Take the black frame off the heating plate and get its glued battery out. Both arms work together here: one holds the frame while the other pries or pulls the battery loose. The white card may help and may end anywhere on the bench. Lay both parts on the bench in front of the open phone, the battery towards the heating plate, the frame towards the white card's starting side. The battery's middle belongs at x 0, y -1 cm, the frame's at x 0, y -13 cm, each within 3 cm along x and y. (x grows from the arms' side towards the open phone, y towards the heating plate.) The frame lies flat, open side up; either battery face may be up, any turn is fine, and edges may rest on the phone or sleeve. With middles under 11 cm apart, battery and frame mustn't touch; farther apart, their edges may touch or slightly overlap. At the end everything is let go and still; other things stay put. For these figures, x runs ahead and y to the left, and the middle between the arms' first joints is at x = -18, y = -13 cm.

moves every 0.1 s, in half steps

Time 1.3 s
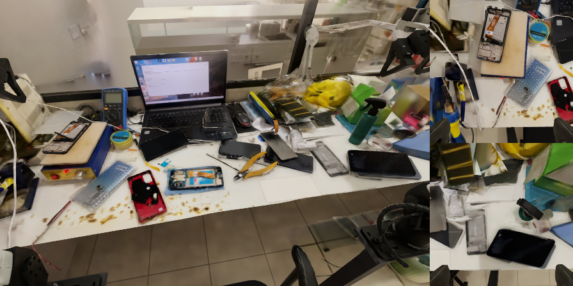C541 R616549374493590544599500514094 L393548337492589545599501515094

L494526513506504501500
L487552528510508502500
L486556530514510503500
L483546539522514504495
L483538550531516506495
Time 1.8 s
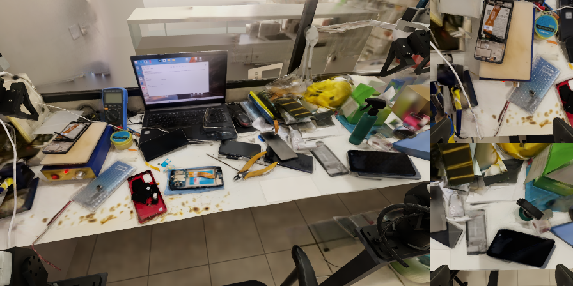C541 R616549374493590544599500514094 L390560339493590544599501513092

L485530546530516505500
L485534550530518505500
L484536556533520506500
L487532550530518503500
L486534552532518504495
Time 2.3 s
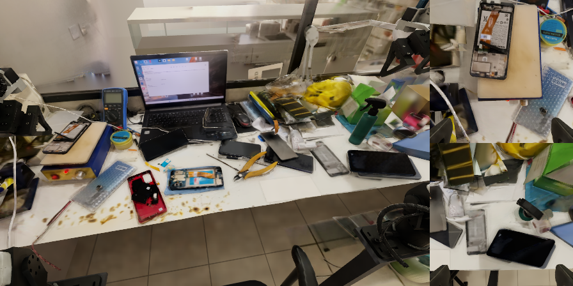C541 R616549374493590544599500514094 L387575346496585553600500506089

L483532558534518504495
L484534552530518503500
L484538554528518503500
L484538556526518503500
L484542552524516502500
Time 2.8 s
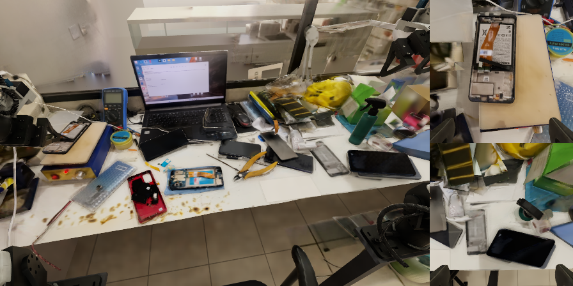C541 R616549374493590544599500514094 L384585353500578562600501499085

L491524539520512502500
L492514535518510503500
L492510533516508503500
L493518529510508500500
L496524522506506499500
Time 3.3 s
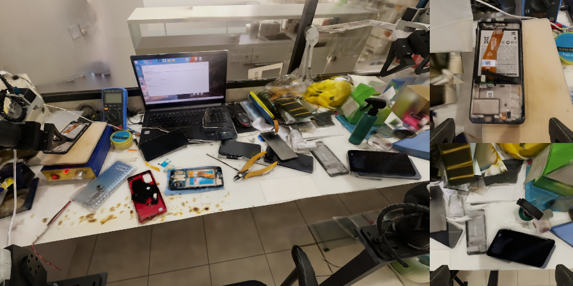C541 R616549374493590544599500514094 L382591358500575566600503497085

L499518518506506499500
L499514516506506499500
L499514516506506499500
L499516516507504497500
L501516514505504497500
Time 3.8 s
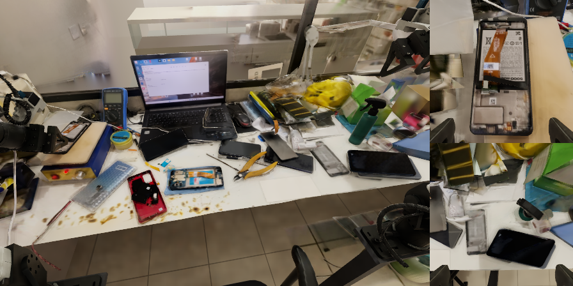C541 R616549374493590544599500514094 L380594360500574567600503497085

L502512511505504497500
L504506509505504497500
L505502507505504497500
L505502505505504497500
L508504503505504497500
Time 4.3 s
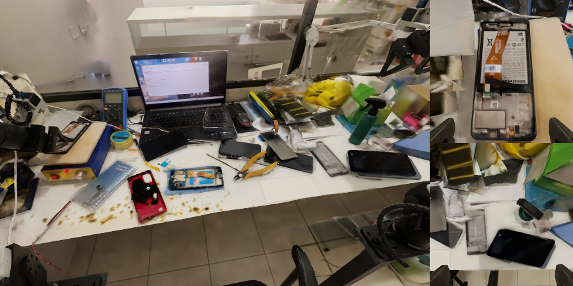C541 R616549374493590544599500514094 L380595361500574567600504497085

L508504503503504496500
L506504503503504496500
L504500503
hold
hold
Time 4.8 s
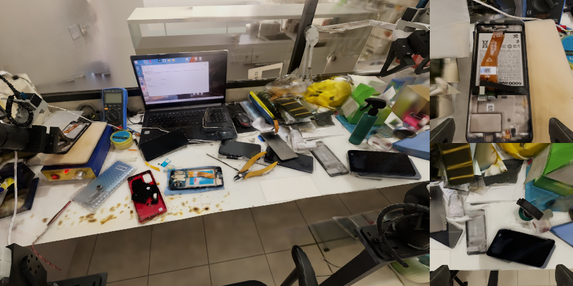C541 R616549374493590544599500514094 L381595361502573568600502495085

hold
hold
L496510499
L496516501
L495518503
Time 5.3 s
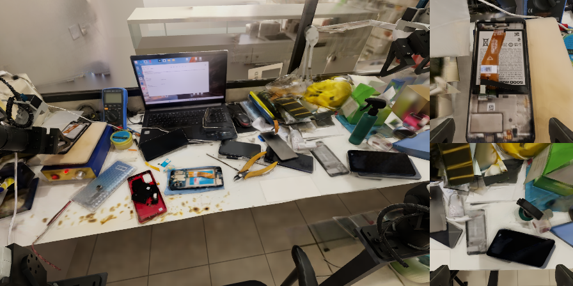C541 R616549374493590544599500514094 L381596361502573569600502495085

L498518502
L497516504
L498516502
L498516502
L498514502
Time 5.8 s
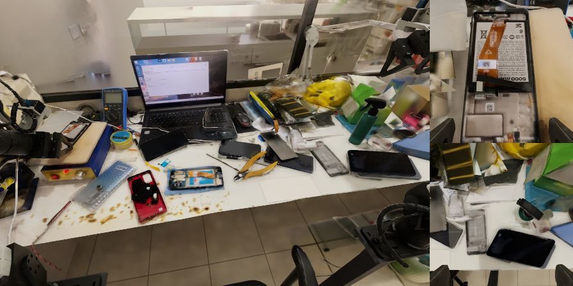C541 R616549374493590544599500514094 L380600361502573568600502495085

L498508502
L497504504
hold
hold
hold
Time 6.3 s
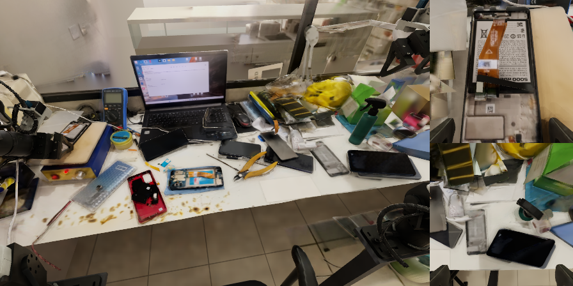C541 R616549374493590544599500514094 L380601361502573569600502495085

hold
L500500500500500502469
L500500500500500502469
L500500500500500502483
L500500500500500502483
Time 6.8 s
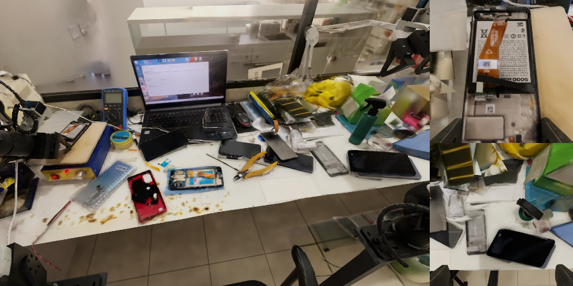C541 R616549374493590544599500514094 L380601361502573569600502495071

L500500500500500502483
R483502493502492500500 L502490498
R466504486502484500500 L502482498
R442506475504474501500 L515468495500506502490
R423500467510466502500 L526454491500512502490
R434492470514470503500 L528450489500512502490
R436494472514470503500 L552450483500520500490
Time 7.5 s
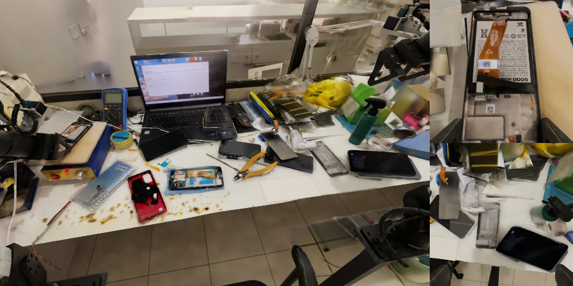C541 R605552369487590542596500530094 L382600359504575566600502492071

R434498474513470505500 L572448483504528501490
R433504477511470504500 L576448484506530499490
R439502479511472506500 L585454479508530499490
R442500481513474506500 L593468470507530497490
R439502479513472508500 L602480464503530496490
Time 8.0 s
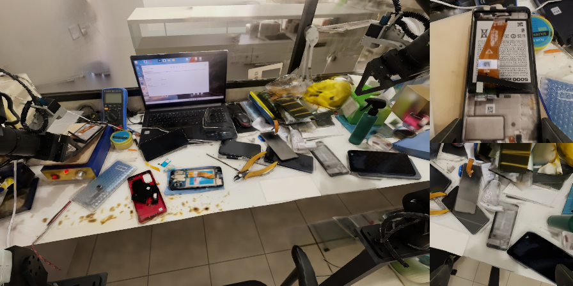C541 R594555365480589541589500545094 L394596356512575565597503478071

R450498483511476508500 L583480471503524494490
R450498483511478508495 L578478472505524495490
R446500484511476508495 L581478470507524497490
R437508476511472508500 L594480464507528497490
R450502483510478510500 L579478470505522497490
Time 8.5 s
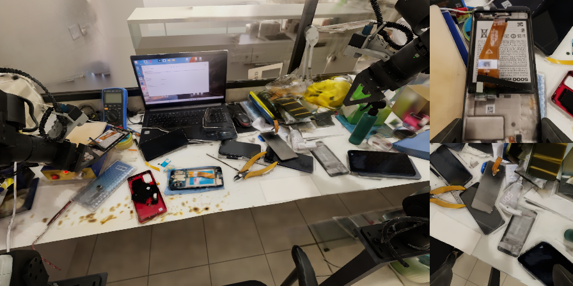C541 R583559360471588538580500561090 L412597349524575561592503460071

R452502485510478510500 L574482471505520495490
R448500484512476510500 L577488469503520494490
R437506478510472512500 L586494461503524494490
R448502482510478512500 L569490470503516496490
R448502484510478512500 L564492471503514496490
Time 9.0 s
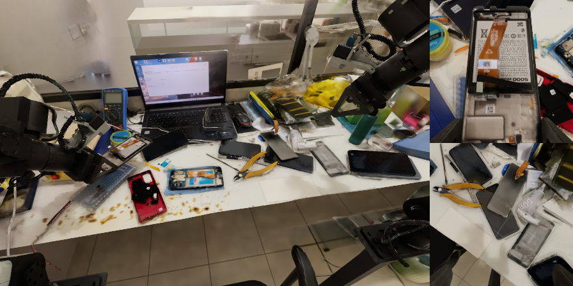C541 R575563357465587535570500571090 L427598343535575556583502445071

R446502482510476512500 L566496472503514496490
R439506479510472512500 L573504467503516496490
R448502482508476512500 L557498478505510497490
R448502484510476514500 L555494486509508498490
R446506482510474514500 L560490493511510498490
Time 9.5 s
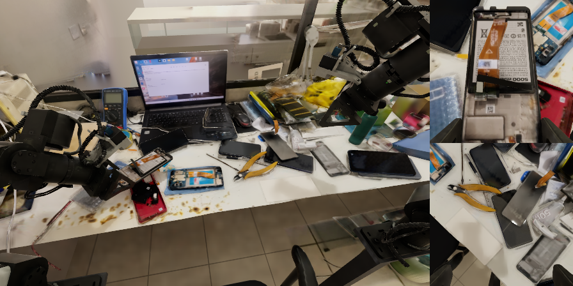C541 R566568353459586531560501580090 L441603334544577546574498433071

R439512477510470514500 L573492489513514498490
R449504480508474514500 L558488496513508496490
R448504484510474514500 L559488501513506496490
R446510484510472514500 L566488506513508494490
R441520479508468514500 L580490505511512494490
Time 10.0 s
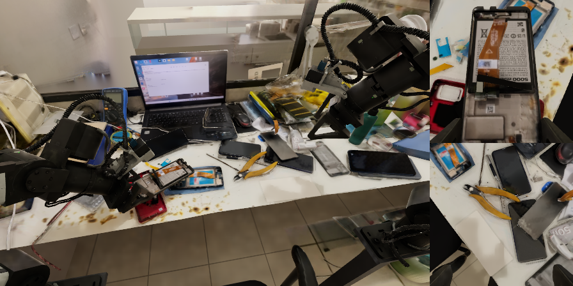C541 R558573349452584525547501588090 L456606328550577540563499422071

R448514482506474513500 L566492508509508494490
R448516486506474513495 L566490508509506494490
R444522486506472513495 L573486509511508494490
R440534481504468511500 L588486506511512494490
R448526482504472511500 L575480512512508492490
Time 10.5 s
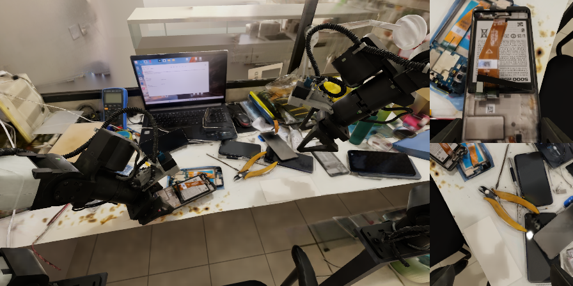C541 R551580346447583519534501594085 L469612322553579529551497414071

R448524484504472513500 L579470523514506488490
R448524484503470515500 L592462533517508487490
R442532481504466513500 L610460532517512485490
R450526483504470513500 L596458532517510485490
R443530477503466515500 L594464532515514484490
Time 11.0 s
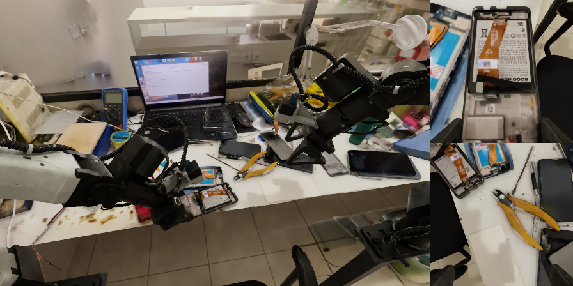C541 R544588343443581511520502598085 L482615321556580523540498409071

R438538474503462517500 L597470534513518484490
R441536477503464515500 L591468535513518484490
R438542474501462514500 L586466530513520484490
R434540474503458517500 L577468522511522484490
R440532475503462517500 L570470519509518483490
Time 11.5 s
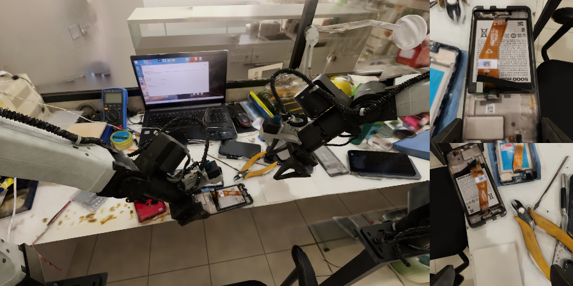C541 R535598340440580498501503600085 L493618324558579518532499405071

R442538473501460516495 L556474514509514485490
R444534475503462519495 L541478510506510487490
R445534476501462516500 L535478508506506487490
R454530475501466516500 L531482508506506489490
R460522476501470516500 L529486507506504489490
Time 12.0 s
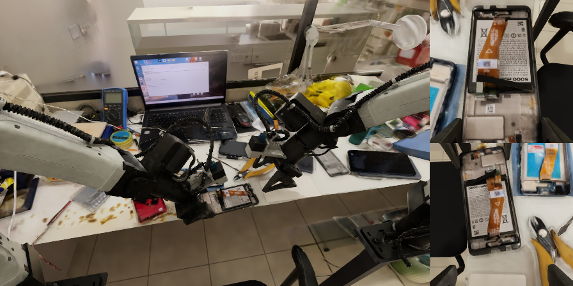C541 R528607337438578488484503599081 L495618325561578518529499404071

R461514479499474514500 L527488507504504491490
R469510480500478512500 L524488504504504491490
R473508483498484510500 L522490504503504492490
R474502487500488512500 L520492502501504492490
R474502487498490510500 L518494501501504492490
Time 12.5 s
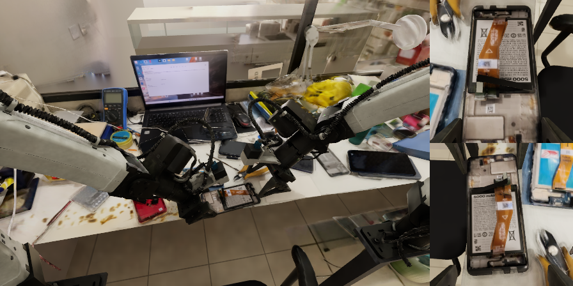C541 R524611336437576483476502597081 L497619326562576518528500404071

R476502485498492510500 L516494501501504494490
R481506484499492508500 L514498499501502494490
R481506484497492508500 L513500498
R484508485497494506500 L513500498
R488508486495494503500 L511500498
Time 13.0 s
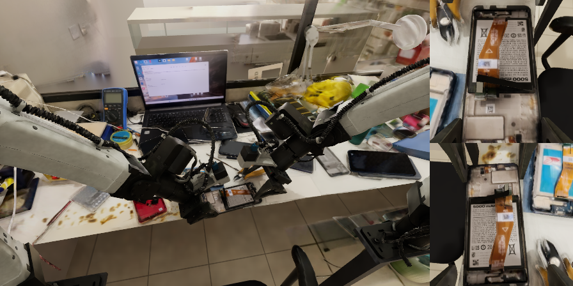C541 R522613335436575483474500597081 L498620326563575519528500404071

R492504486495494503500 L509498498
R494504489495496503500 L509498498
R494502489495496503500 L507498495
R494502489495496503500 L507498495
R496502489495496503500 L507498495
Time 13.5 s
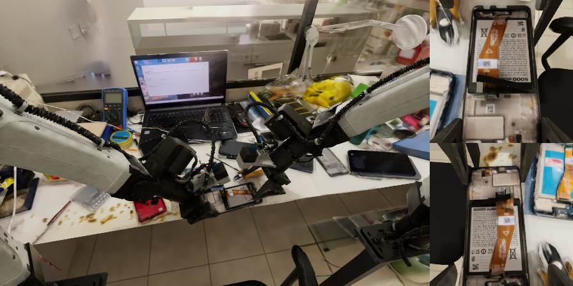C541 R521613334436574482474500596081 L498620326564575519527501404071

R496502489 L507498497
R499500494 L504498499
L504496499
L502496500
hold
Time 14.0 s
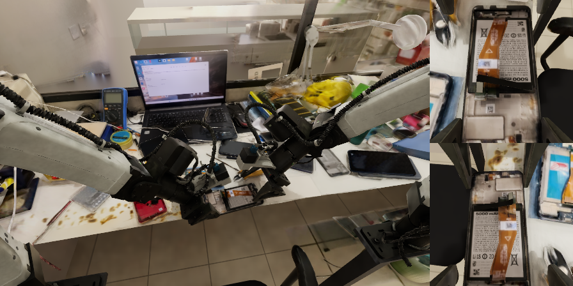C541 R521613333435573480472501596081 L499620326564575518527501404071

hold
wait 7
R495506495500500500488
R489512492500500500488
R486514489500498500493
R486514489
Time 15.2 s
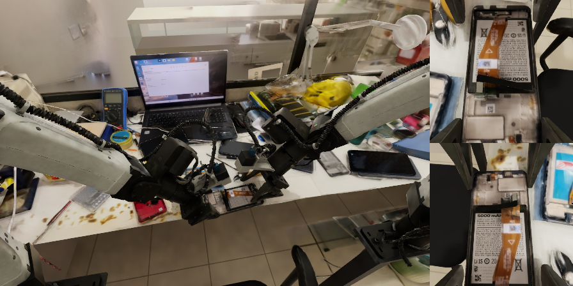C541 R520615332436573479472503596069 L499620325564575518527500404071

R489508494
R490506498
R494506501
R496512501
R498514502
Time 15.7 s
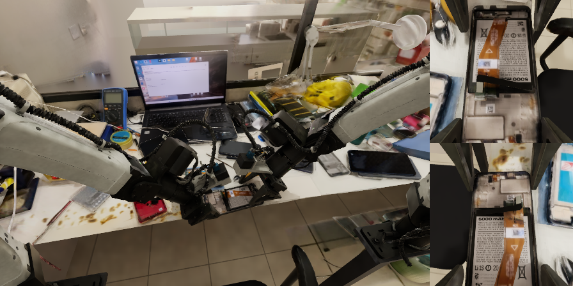C541 R519616331435573478471503596069 L499620325564575518527500404071

R498512502
R498510502
R495506503
R495504503
R498504502
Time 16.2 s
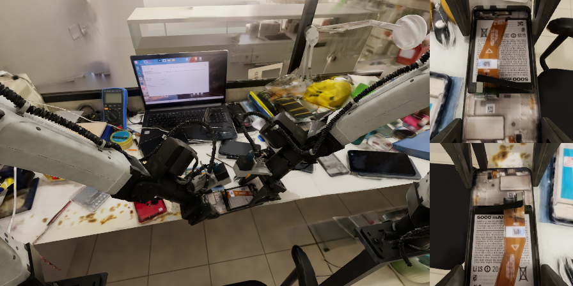C541 R519617331435573478471503596069 L499620325564575518527500404071

R498502502
hold
hold
hold
hold
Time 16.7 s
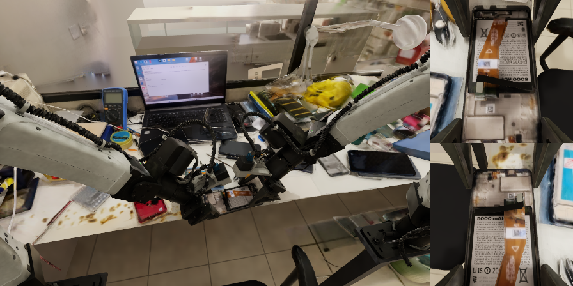C541 R519618331435573479471502596069 L499620325564575518527500404071

hold
hold
hold
hold
R500502500
R500502498
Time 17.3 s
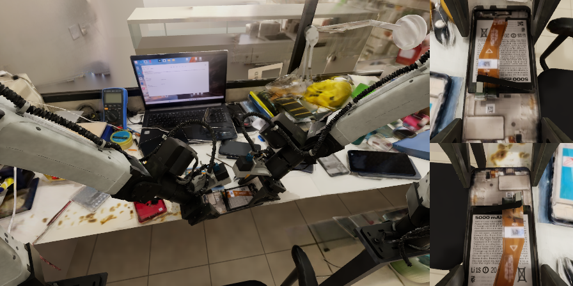C541 R519618331435573479472502596069 L499620325564575518527500404071

R500502498500500500482
R500502498500500500482
R500502498500500500486
R502504498500500498492
R502502498500500498492
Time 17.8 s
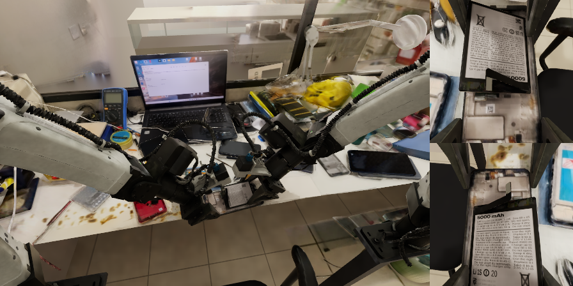C541 R518618331435573480471501596059 L499620325564575517527500404071

R502502498500500498492
R502498498508500501490
R502492498516502503490
R502484498523502506490
R502476498529502507490
R503470496529500507490
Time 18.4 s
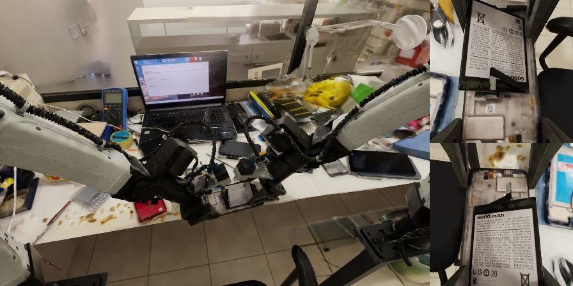C541 R519617331433573488473491596059 L499620325564575517526500403071

R502464498527500507490
R502462500517498505490
R500458502509498504490
R499458506500498502490
R499454506492498501490
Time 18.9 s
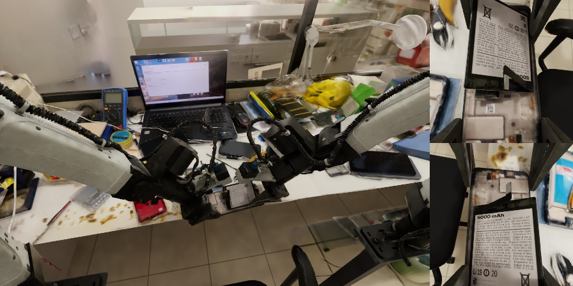C541 R520616330434575492473486595059 L499620325564575517526499404071

R495454507493498503490
R493456505495496505490
R491456506498496510490
R489456506500496510490
R488456508500498510490
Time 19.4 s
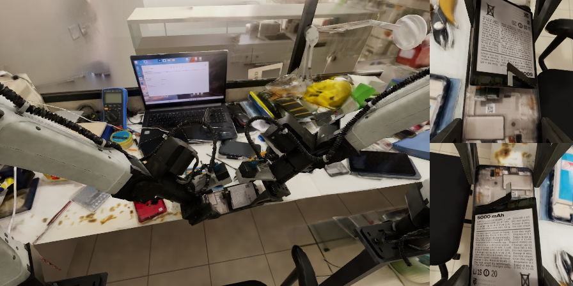C541 R520616330436576490472489595059 L499620325564575517526499404071

R486454508500498510490
R486458508502498511490
R487466506502498511490
R494482501501498506490
R498496500
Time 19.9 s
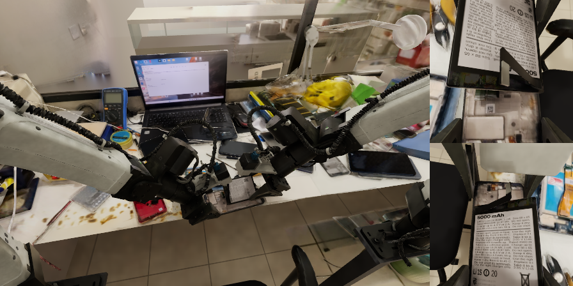C541 R519610330433573490472488595059 L499619325564574518527500404071

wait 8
L498504498
L498504498
hold
L498504498
L498504498
L498504498
L496504497
R500500502498500498490 L496508497
R498500502496502497490 L498510498
R496500499494504497490 L496512497500500502514
R499506494491504494490 L496512497500500502509
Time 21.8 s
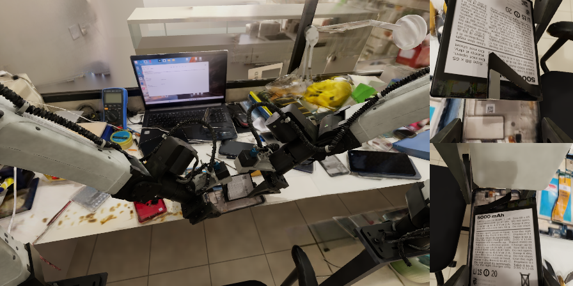C541 R518608331432572490473487595059 L500619326565573519527501404077

R492510490487506492490 L485500495498500502507
R480512488486506489490 L473490491
R461516483486506489490 L446482482495502505500
R447526476486506487490 L423480476495502507500
R450532473486506485490 L414494468490504510500
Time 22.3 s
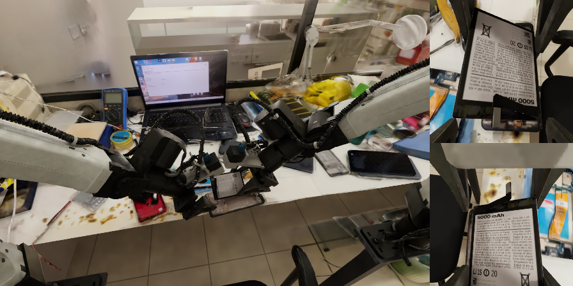C541 R509606330431572488474491596059 L494611327568570525530505405080

R445536478488508486490 L410506457486506512500
R438538482490508486490 L407510450484508511500
R432540481490510486490 L402512445482510511500
R431540479490510486490 L404508446482510511500
R431538479490510486490 L407510442482512511500
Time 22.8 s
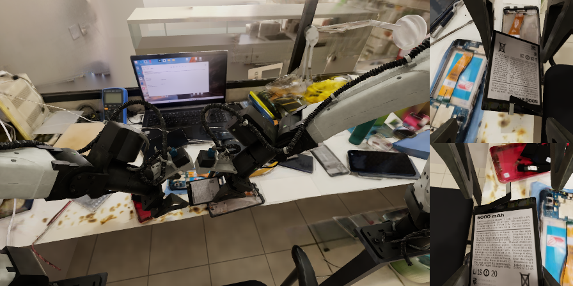C541 R494608327432572485475496597059 L477605326566569528532507406080

R440538481492510486490 L416518440480514511500
R448544484490510486490 L416520436478514510500
R458550484491510484490 L417518434476514508500
R474558487491510484490 L425516433477514506500
R490564488495508485490 L439516432477516504500
